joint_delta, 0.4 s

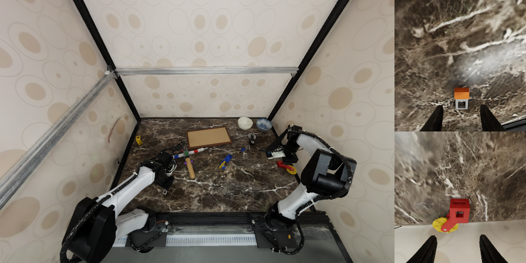R joints -23 104 76 -57 12 -109, 305 -470 85, -1 -22 -98, 100 -9 1, 50. L joints -21 71 38 -53 0 5, 178 235 56, 6 -4 -100, -44 -90 1, 46. Camera -55 64 799, 63 -1 -77, -1 -100 0

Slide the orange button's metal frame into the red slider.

R500500500500500499499 L499534454573497499500
